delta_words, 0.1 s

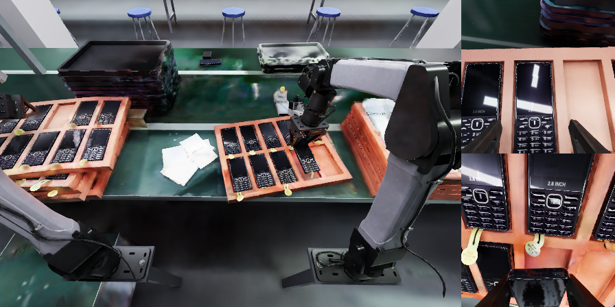R 232 482 424, -7 100 -4, 97 8 24, 55. L -656 384 463, -7 76 65, 99 -1 12, 73. Camera 557, 0 79 61, 100 1 0

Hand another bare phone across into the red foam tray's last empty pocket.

R right 1 down 9 close 7 L left 1 down 9 tipaway 0 close 1
